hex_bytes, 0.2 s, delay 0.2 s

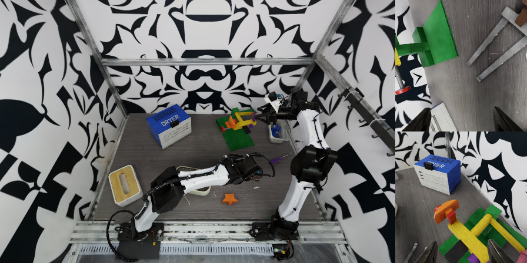R 312 606 601, -83 39 40, 43 -1 90, 60. L 183 759 401, 14 69 71, -8 72 -69, 70. Camera 894, 0 78 62, 100 0 0

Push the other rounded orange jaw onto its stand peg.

8008008008008008005D881690B7A668F7DC7C7355
